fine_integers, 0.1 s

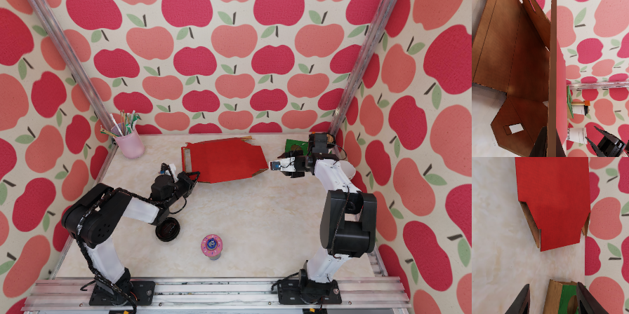R 422 -253 153, 53 52 -67, 76 5 65, 45. L 410 88 106, 81 -55 -23, 5 -32 95, 3. Camera -139 -82 861, 65 1 -76, -1 -100 -2
42166,-25337,15338,16958,21932,12289,4455,40979,8837,10579,17577,6804,8518,299

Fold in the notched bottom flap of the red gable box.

42158,-25338,15334,16967,21933,12285,4514,41047,9291,10358,18124,4550,7141,0
